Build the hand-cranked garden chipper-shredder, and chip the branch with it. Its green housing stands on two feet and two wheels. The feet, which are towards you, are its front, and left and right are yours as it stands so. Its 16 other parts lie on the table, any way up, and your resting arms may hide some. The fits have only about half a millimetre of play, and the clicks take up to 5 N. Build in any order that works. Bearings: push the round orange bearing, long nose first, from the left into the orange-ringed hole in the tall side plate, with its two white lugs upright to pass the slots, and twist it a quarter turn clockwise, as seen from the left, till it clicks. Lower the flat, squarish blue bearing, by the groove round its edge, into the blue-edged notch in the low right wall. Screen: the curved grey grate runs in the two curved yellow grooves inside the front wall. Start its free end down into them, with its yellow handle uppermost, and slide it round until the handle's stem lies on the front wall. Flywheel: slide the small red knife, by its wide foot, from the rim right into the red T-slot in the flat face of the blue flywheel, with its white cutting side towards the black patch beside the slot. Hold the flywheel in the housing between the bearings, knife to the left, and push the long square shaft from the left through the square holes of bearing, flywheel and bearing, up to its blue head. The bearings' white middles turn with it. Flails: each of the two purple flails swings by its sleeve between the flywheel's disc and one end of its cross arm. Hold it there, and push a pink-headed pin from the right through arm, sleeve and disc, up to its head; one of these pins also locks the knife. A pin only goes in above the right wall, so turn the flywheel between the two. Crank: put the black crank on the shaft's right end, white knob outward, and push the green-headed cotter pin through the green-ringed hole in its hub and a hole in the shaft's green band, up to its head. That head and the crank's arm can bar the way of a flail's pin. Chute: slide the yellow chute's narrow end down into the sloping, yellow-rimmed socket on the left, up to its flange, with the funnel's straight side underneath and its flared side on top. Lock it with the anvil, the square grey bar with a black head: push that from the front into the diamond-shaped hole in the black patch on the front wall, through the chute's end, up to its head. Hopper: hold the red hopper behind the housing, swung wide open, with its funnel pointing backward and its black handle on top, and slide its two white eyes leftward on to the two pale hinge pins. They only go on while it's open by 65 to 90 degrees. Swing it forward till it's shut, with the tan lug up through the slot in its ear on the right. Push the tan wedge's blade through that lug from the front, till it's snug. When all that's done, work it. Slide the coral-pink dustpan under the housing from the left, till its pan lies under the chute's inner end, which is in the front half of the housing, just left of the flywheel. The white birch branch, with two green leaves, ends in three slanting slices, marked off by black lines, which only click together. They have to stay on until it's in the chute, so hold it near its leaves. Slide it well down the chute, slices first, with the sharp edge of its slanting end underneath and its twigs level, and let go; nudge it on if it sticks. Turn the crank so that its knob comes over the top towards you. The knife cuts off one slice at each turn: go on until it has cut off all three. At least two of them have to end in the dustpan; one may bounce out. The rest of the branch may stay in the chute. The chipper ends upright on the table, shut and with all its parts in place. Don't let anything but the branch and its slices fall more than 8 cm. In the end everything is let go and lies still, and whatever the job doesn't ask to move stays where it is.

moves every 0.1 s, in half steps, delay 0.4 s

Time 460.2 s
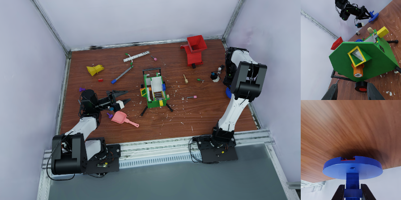C563 R623721382529594480549503587019 L474693357591508542522576438037

R424432493529488553490
R417430490531488553490
R411432488531488555490
R405434483529490557490
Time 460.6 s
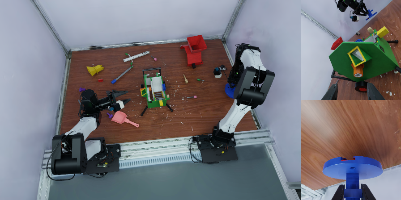C563 R618714381507599491545505589019 L474693357591508542522576438037

R400438479529490559490
R396438478529490559490
R392436478529490559490
R390434478529490559490
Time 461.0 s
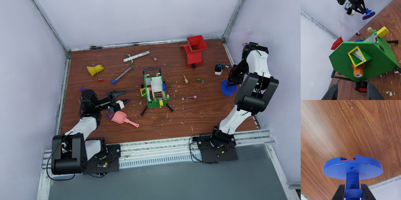C563 R608706379484599504540503591019 L474693357591508542522576438037

R388434478529490559490
R413444484524492546490
R413442486524492546490
R407438486526492549490
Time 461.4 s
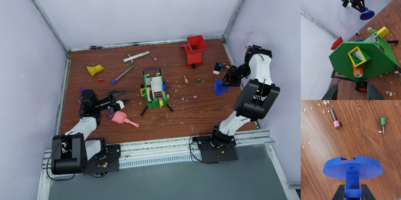C563 R596701376460591513536503593019 L474693357591508542522576438037

R419448485522494542490
R413440482524494544490
R405436483526494549490
R419444487522494542490
